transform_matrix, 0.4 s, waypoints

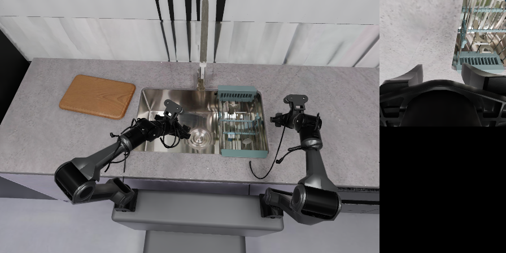R 307 -348 361, 57 2 -82, -1 100 1, 58. L 261 79 360, 50 -44 -75, 57 82 -10, 60. Camera -193 18 1177, 48 3 -87, 4 -100 -1
right matrix: -0.818 -0.014 0.575 0.307 -0.003 1.000 0.020 -0.348 -0.575 0.014 -0.818 0.361; gripper: 0.058
left matrix: -0.654 0.568 0.499 0.261 0.377 0.817 -0.437 0.079 -0.656 -0.098 -0.748 0.360; gripper: 0.060

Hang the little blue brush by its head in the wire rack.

right matrix: -0.818 -0.014 0.576 0.307 -0.003 1.000 0.020 -0.348 -0.576 0.015 -0.817 0.361; gripper: 0.059
left matrix: -0.647 0.574 0.502 0.266 0.388 0.814 -0.431 0.077 -0.656 -0.084 -0.750 0.354
